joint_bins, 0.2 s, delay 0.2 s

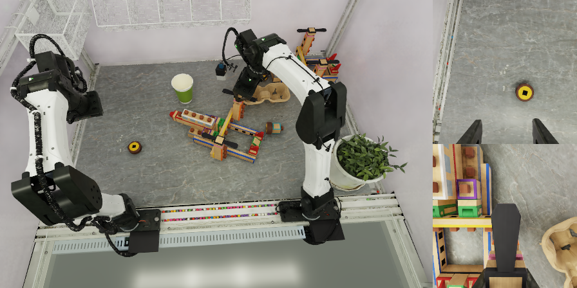R joints 24 117 112 -73 -10 -39, 390 -95 165, 11 25 -96, 90 -43 -1, 31. L joints 17 78 82 -70 3 4, 296 380 242, 39 8 -92, 20 -98 0, 45. Camera -163 7 844, 47 -1 -88, -6 -100 -2

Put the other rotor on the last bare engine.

128 128 127 129 128 128 0 128 128 128 128 128 128 126
